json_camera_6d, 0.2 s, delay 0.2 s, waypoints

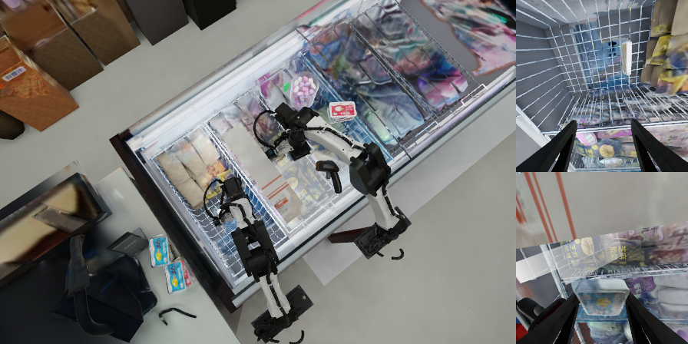R 127 -75 1210, -6 36 93, -47 -84 29, 60. L -62 157 1305, 2 22 97, -48 -85 20, 71. Camera 1620, 0 -23 -97
{"right": {"position": [0.127, -0.075, 1.210], "rotation": [-0.882, 0.418, -0.218, -0.468, -0.835, 0.289], "gripper": 0.060}, "left": {"position": [-0.062, 0.157, 1.305], "rotation": [-0.878, 0.471, -0.092, -0.479, -0.853, 0.205], "gripper": 0.071}}

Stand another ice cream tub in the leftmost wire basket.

{"right": {"position": [0.087, -0.013, 1.165], "rotation": [-0.964, -0.224, -0.144, 0.079, -0.757, 0.649], "gripper": 0.056}, "left": {"position": [-0.052, 0.155, 1.162], "rotation": [-0.991, 0.034, 0.129, -0.035, -0.999, -0.001], "gripper": 0.072}}
